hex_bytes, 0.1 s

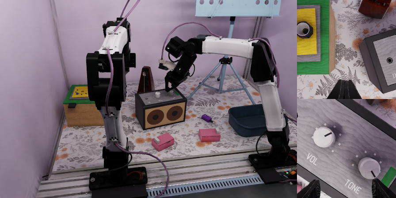R 103 502 930, -34 91 24, 58 0 81, 46. L -101 414 892, -3 86 50, 100 0 4, 0. Camera 688, 0 52 85, 100 -1 0

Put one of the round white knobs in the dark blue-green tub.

8217EA81C8028087F3811800800800800800800FFF
